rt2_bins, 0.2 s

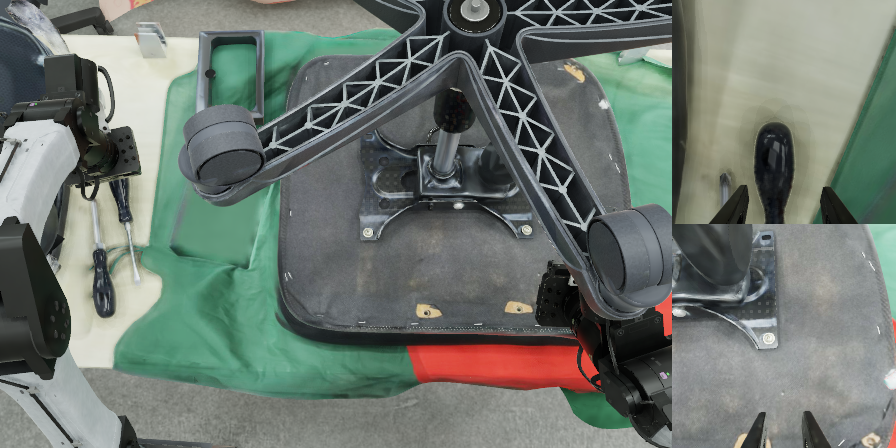R 283 -242 155, 66 1 -75, 1 -100 0, 24. L 427 395 60, 22 9 -97, 31 -95 -2, 47. Camera 62 37 909, 33 2 -94, 7 -100 0

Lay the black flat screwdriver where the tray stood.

0 128 128 128 128 128 128 190 126 130 126 128 129 129 126
